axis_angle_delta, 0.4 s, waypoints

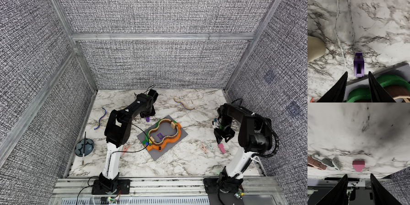R 237 -364 50, -38 -7 -92, 17 -99 0, 49. L 428 118 71, 25 6 -97, 25 -97 1, 45. Camera -127 75 880, 64 -1 -77, -1 -100 0

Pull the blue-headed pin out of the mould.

right position: 0.0 0.0 0.0; gripper: 5.0
left position: -4.7 1.4 1.1; rotation: -0.40 0.20 -0.90 27.2; gripper: 4.6
